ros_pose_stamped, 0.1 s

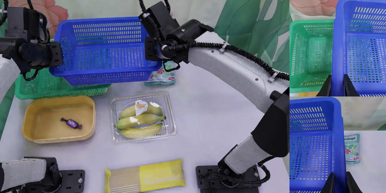R 353 -67 229, 63 8 -77, 4 -100 -8, 20. L 338 261 225, 61 0 -79, 8 -99 6, 21. Camera -128 -9 768, 50 -2 -87, -3 -100 0
right_pose: {position: {x: 0.3525, y: -0.0671, z: 0.2285}, orientation: {x: -0.941, y: -0.005, z: -0.336, w: 0.042}}
right_gripper: {position: 0.0203}
left_pose: {position: {x: 0.3382, y: 0.2605, z: 0.2254}, orientation: {x: 0.945, y: 0.048, z: 0.323, w: 0.014}}
left_gripper: {position: 0.0209}

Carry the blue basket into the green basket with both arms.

right_pose: {position: {x: 0.3653, y: -0.0219, z: 0.2418}, orientation: {x: -0.933, y: -0.005, z: -0.356, w: 0.042}}
right_gripper: {position: 0.0002}
left_pose: {position: {x: 0.3449, y: 0.2988, z: 0.2351}, orientation: {x: 0.932, y: 0.047, z: 0.360, w: 0.026}}
left_gripper: {position: 0.0000}
